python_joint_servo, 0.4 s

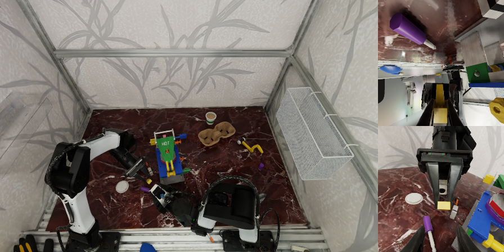R joints 75 108 23 74 27 -7, 181 65 106, 67 72 -15, 74 -65 19, 43. L joints -14 111 73 -77 49 -47, 223 110 106, -47 -66 -59, 74 -65 15, 17. Camera -121 -72 892, 63 0 -78, -1 -100 0
right.servo_j([1.307, 1.878, 0.407, 1.293, 0.478, -0.115])
right.gripper.move(0.043)
left.servo_j([-0.252, 1.931, 1.269, -1.349, 0.862, -0.824])
left.gripper.move(0.017)

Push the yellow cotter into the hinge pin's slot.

right.servo_j([1.280, 1.955, 0.470, 1.397, 0.455, -0.144])
left.gripper.move(0.000)
